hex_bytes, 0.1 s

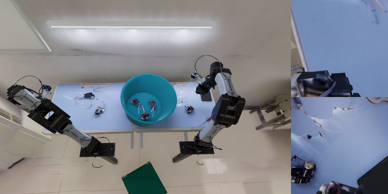R 381 860 532, -20 97 16, 67 1 74, 40. L -573 860 401, 6 97 25, 99 -1 -17, 26. Camera 991, 2 87 49, 100 -2 0

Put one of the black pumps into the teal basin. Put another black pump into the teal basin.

800800800800800800FFF82A8778077F87FB7F9FFF
